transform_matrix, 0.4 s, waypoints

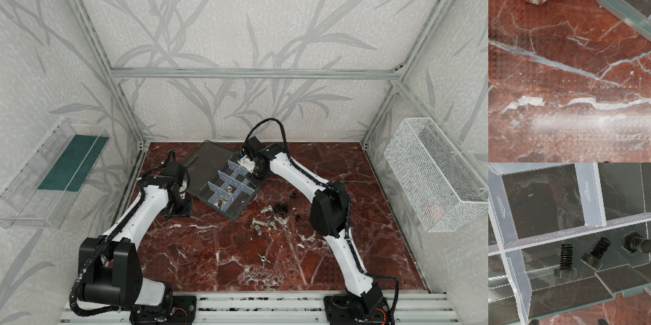R 444 2 91, 30 10 -95, 71 -69 15, 34. L 279 275 116, 19 -1 -98, 2 -100 1, 40. Camera -117 51 886, 63 0 -77, 0 -100 0
right matrix: 0.639 0.707 0.304 0.444 0.716 -0.691 0.102 0.002 0.282 0.153 -0.947 0.091; gripper: 0.034
left matrix: 0.982 0.023 0.189 0.279 0.025 -1.000 -0.008 0.275 0.188 0.013 -0.982 0.116; gripper: 0.040

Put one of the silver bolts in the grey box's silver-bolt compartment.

right matrix: 0.038 0.997 0.064 0.316 0.990 -0.046 0.136 -0.022 0.139 0.058 -0.989 0.105; gripper: 0.042
left matrix: 0.980 0.008 0.197 0.281 0.013 -1.000 -0.022 0.273 0.197 0.025 -0.980 0.117; gripper: 0.041
